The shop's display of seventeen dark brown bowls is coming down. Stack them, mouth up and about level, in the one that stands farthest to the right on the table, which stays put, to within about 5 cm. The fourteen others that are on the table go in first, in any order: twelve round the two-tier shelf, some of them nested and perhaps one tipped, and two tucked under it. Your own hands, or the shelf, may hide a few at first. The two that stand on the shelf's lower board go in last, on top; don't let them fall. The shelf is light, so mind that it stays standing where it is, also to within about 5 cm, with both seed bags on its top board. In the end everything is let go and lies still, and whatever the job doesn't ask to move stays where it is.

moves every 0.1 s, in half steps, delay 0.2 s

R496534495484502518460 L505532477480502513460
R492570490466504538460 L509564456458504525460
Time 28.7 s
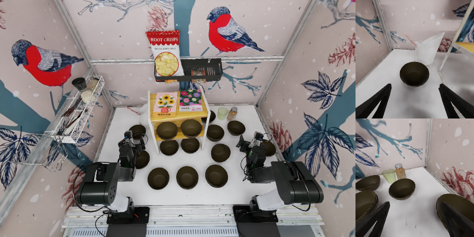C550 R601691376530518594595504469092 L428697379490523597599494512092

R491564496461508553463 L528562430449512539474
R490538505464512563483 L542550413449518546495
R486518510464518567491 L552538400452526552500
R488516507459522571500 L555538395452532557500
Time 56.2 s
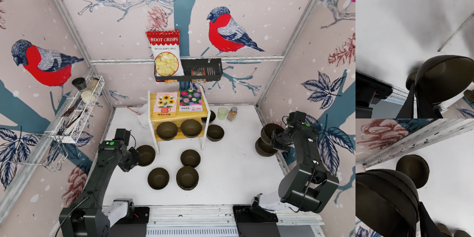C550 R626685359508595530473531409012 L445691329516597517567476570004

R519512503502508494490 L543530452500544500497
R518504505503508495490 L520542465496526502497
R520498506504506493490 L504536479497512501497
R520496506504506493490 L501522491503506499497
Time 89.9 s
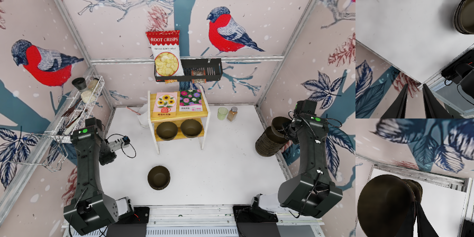C550 R639660357548583528526517405004 L414674335493599512561514422029

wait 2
R501524506499502497497
R502546511500502496497
R499568509497502498497
R496570509496500500497
R497550508
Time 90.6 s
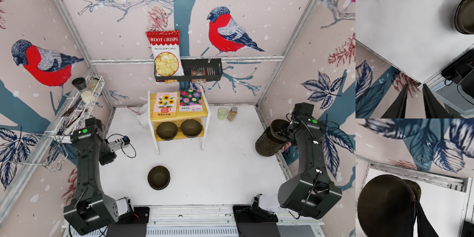C550 R639666356549584525525514404004 L414674336493599512561514422029

R498536506500500500497
R500516504
R499510502
R499508502497502501526
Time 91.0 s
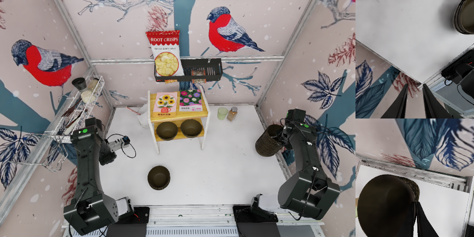C550 R639674356548584524526512404004 L414674336493599512561514422029

R497506501497502501526
R493510488493504503519
R488516478487504506500
R480490473488504507500
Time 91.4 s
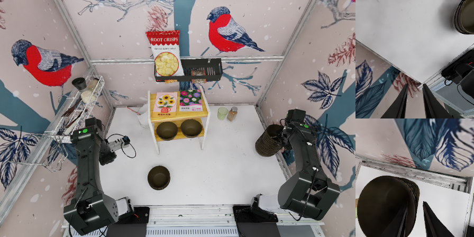C550 R639674356549584524526512404028 L414674336493599512561514422029

R472464470490502508500
R449446472495498508500
R432440473498496511500
R388462464496484517515
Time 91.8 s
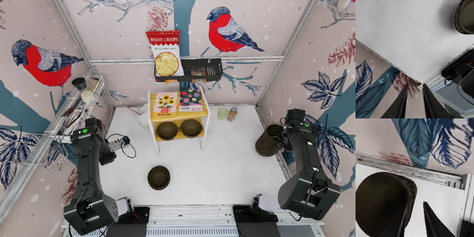C550 R637672354548585521525509404029 L414674336493599512561514422029

R357482456495474523515
R333504450492464528508
R325522447488458530500
R322540445482452531500
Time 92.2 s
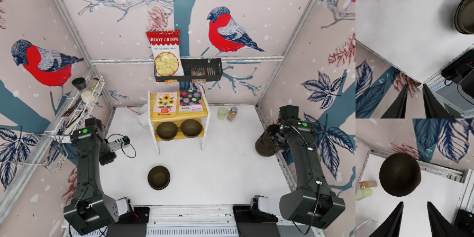C550 R620664352542586530536514408043 L414674336493599512561514422029

R323546446478448531500
R323546446477446528500
R325544447476446527500
R324544444473448523500
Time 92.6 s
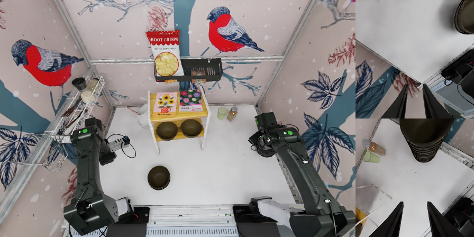C550 R591667347521591537561517423043 L414674336493599512561514422029

R327544444473450520500
R327548444470454517500
R328546446471458515500
R327542448473464516500
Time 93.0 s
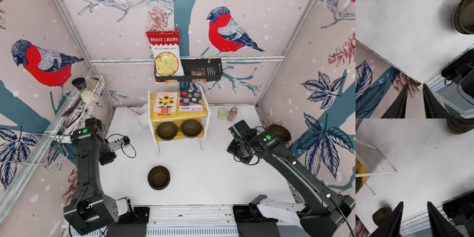C550 R561672340500595532582518447043 L414674336493599512561514422029

R323532450478470516500
R319526453483474520500
R319526453483478520500
R322532452483482520500
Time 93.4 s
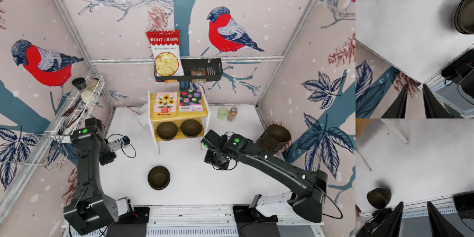C550 R533680332489597520592517466043 L414674336493599512561514422029

R323534450484486521500
R335538454485488519500
R349540458488490519500
R394548470488494511500
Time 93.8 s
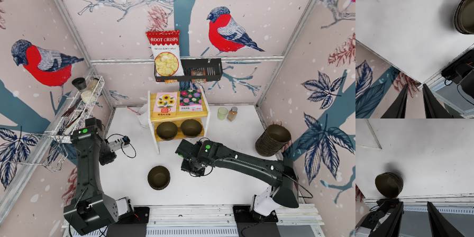C550 R505686325479597513595523477043 L414674336493599512561514422029

R433556478488498504500
R469546485488500500500
R484538488491500496500
R493528486491500496500
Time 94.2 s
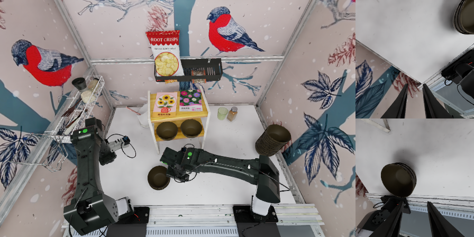C550 R490693321473596510594528480043 L414674336493599512561514422029

R498528484492500495500
R502528482490500494500
R504528483491500492500
R505526482491500492500
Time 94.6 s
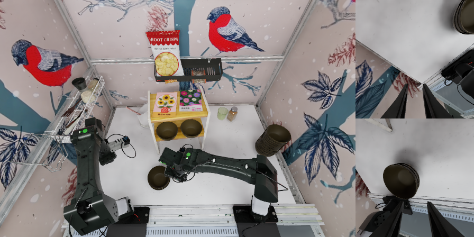C550 R488693322472595510593530480043 L414674336493599512561514422029

R504526483491498492500
R504524483491498492500
R505516489493500493500
R507508493496500495500
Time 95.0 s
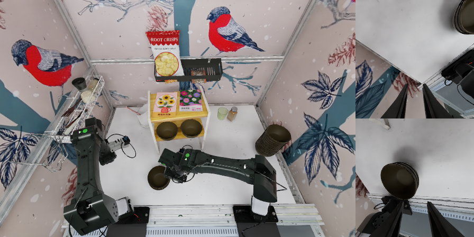C550 R488695321472596509593529479043 L414674336493599512561514422029

R505500496
R503498499
hold
hold
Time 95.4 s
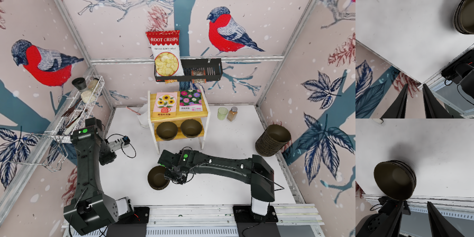C550 R488697320475597506594526479043 L414674336493599512561514422029

R500496500
R499496502
R499496502
R499496502
R499496502
R499496502
R499496502
R482514510503500507500
R464534519504500512500
R459558519503500509500
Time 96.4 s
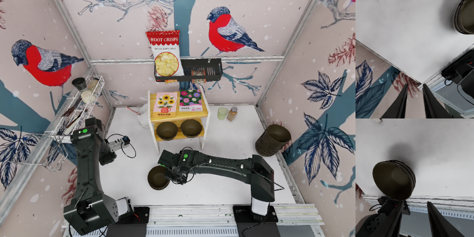C550 R489697319475597506594525479043 L414674336493599512561514422029

R465578518
R475584513500500500500
R480576509498500499500
R483556508
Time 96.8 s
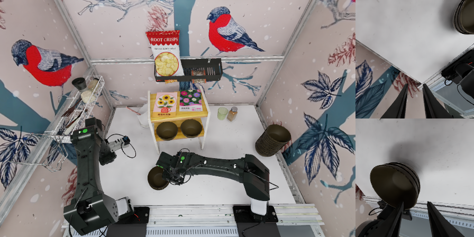C550 R485705321473596507594528479043 L414674336493599512561514422029

R488544507500500500500
R492530505
R495522504
R498520503500500500493
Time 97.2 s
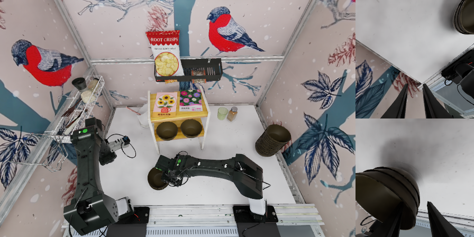C550 R483712321474596506594526479043 L414674336493599512561514422029

R499518502500500500493
R501518503498500499491
R502520501499500497495
R502516501499500497493
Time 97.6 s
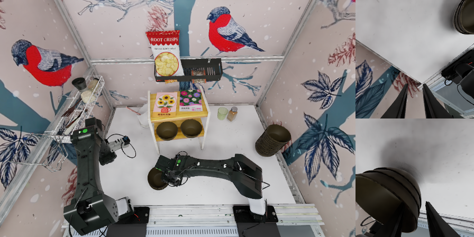C550 R482713322473596507594527479036 L414674336493599512561514422029

R502512501498500499495
R501506503500500500493
R499502502500500500495
R498500499500500500474
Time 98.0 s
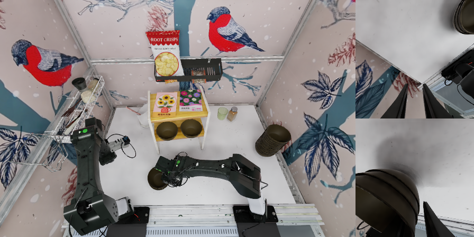C550 R483715322475597506594526479028 L414674336493599512561514422029

R500502500500500500476
R511504498499500494486
R522508492495500490486
R523460498498500496487
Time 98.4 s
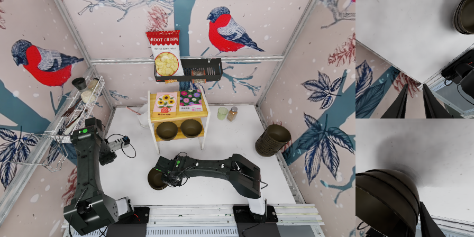C550 R482715322474596506594526479015 L414674336493599512561514422029

R524410503500502500490
R565364518502510504490
R598322537507518512490
R634316550509526515490
R663342550510530511490
R683388541506536499490
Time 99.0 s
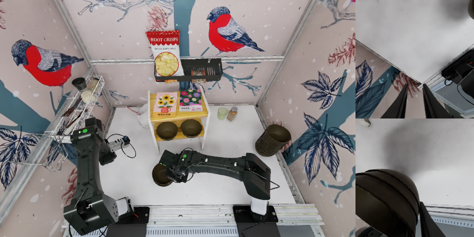C550 R492701324475597507593526474014 L414674336493599512561514422029

R689416536504538493490
R689424538506544494490
R691420539509550497490
R690416541513556499490
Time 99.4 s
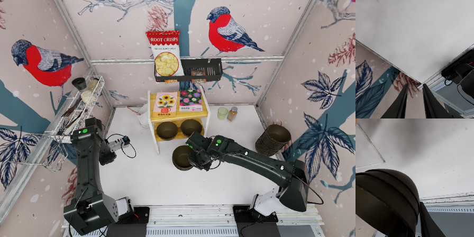C550 R519682333475596515585530456014 L414674336493599512561514422029

R688418540514562500490
R687420539516568501490
R684416539518572502490
R682408543519576503490
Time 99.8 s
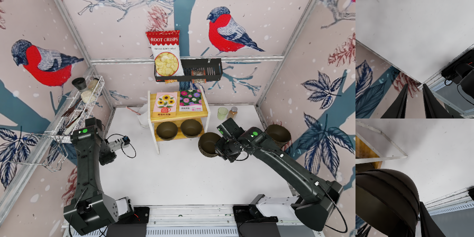C550 R550671342481595526565532431014 L414674336493599512561514422029

R681404545522578502490
R682408543524578503490
R680414542522578502490
R681426545519574503490
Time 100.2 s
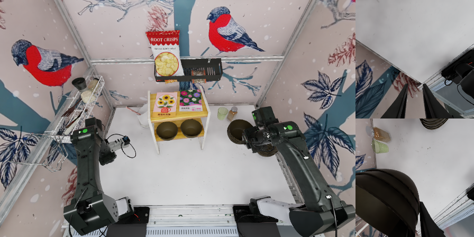C550 R582660350495592538527538412014 L414674336493599512561514422029

R679432546519568503490
R669454544518558502490
R656470543518550502490
R599500530512530503490
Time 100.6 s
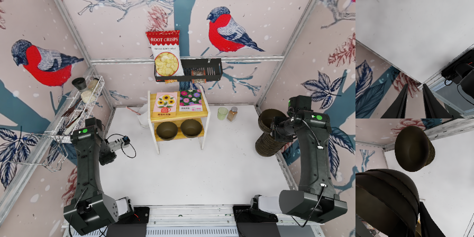C550 R614652356512590541488542410014 L414674336493599512561514422029

R554514523509516501490
R516508512510506499490
R503502507510502499490
R502488508512502496490
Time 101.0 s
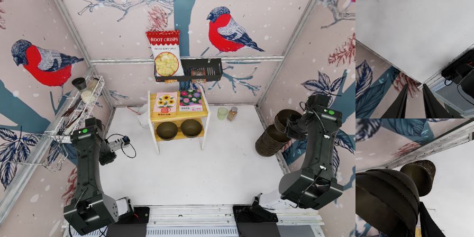C550 R631656358517592537471540413014 L414674336493599512561514422029

R503476509515502495490
R503468509516502494490
R503468509516502494490
R503468507515502495490
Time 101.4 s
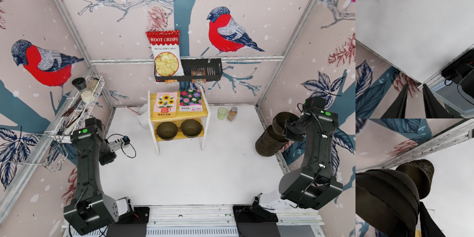C550 R630661358515593534470537412014 L414674336493599512561514422029

R503468507513502494490
R502470504513502494490
R501474503510502495490
R501482503507502497490
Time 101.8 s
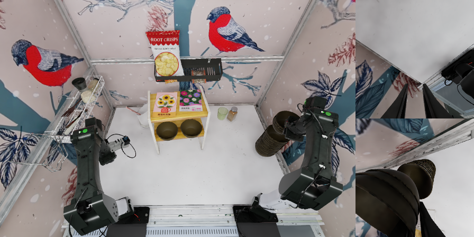C550 R630660359515592536470539413014 L414674336493599512561514422029

R502492501
R502498504
R502498504
hold
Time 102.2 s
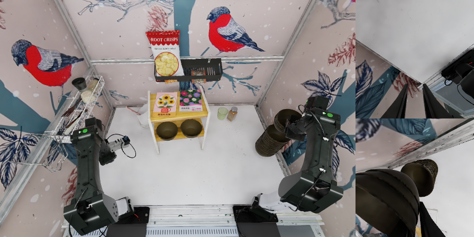C550 R630657359517590540470544415014 L414674336493599512561514422029

hold
R502506501
R500508500
R500508500
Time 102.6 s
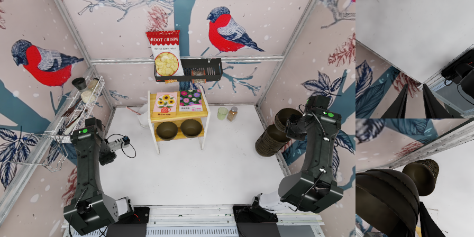C550 R631656359518589541470545416014 L414674336493599512561514422029

R500504500
R499504497
hold
hold
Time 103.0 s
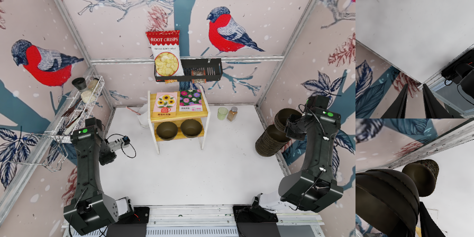C550 R631656360517590541470544415014 L414674336493599512561514422029

hold
R494524491491500506490
R486546484485498512490
R485568483478498516490
R485584483474498519490
R490578489478500516490
R493566493481500514490
R493546493489500510490
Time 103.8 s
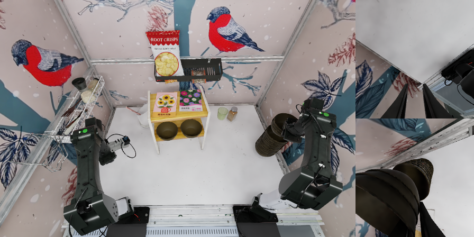C550 R629665358512594532468534412014 L414674336493599512561514422029

R494536491493500507490
R494526491496500507490
R496516495
R497508498
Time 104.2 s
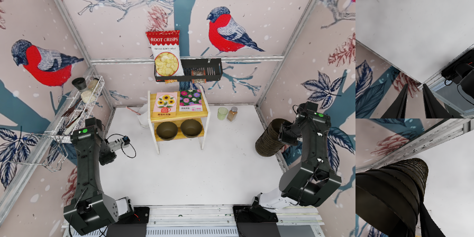C550 R629672357508596526467527410014 L414674336493599512561514422029

R498508496
R498506496501500503527
R498506496501500503527
R491510485494500506522
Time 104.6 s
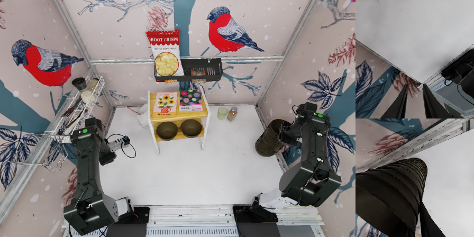C550 R628672357507596526467527410016 L414674336493599512561514422029

R481514466485500509500
R477484454483500508500
R475458446483500508500
R481418455492492502500
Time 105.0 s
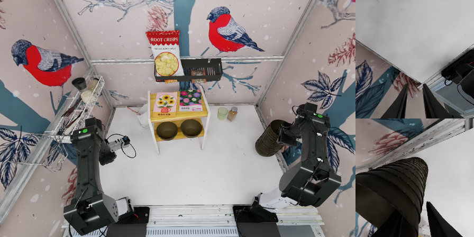C550 R628673357506597525466526410040 L414674336493599512561514422029

R489398465498484496500
R469410471497460486508
R447434475493438481508
R416468479489410476505
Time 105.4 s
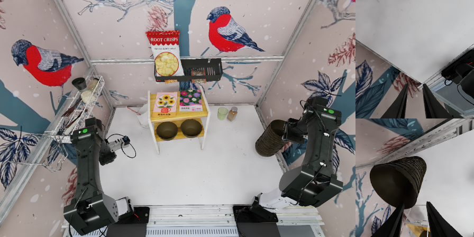C550 R627658354508595529470530409042 L414674336493599512561514422029

R392476483492390469500
R384480485495380463500
R384490485497376460500
R390502486498376458500
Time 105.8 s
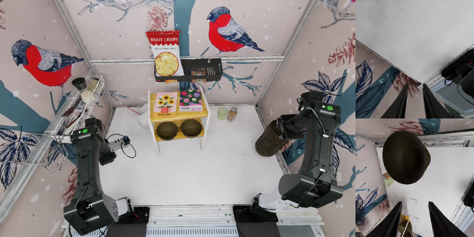C550 R615651355506594533514532406048 L414674336493599512561514422029

R396508492499376457500
R398506499506376457500
R399504506512374455500
R399504506516374456500
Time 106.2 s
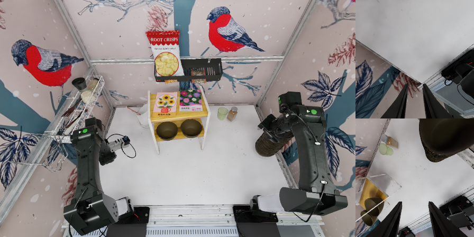C550 R596650355500593536566526430048 L414674336493599512561514422029

R396502510521374456500
R394502510524376456500
R391502511528376456500
R388502511533378457500
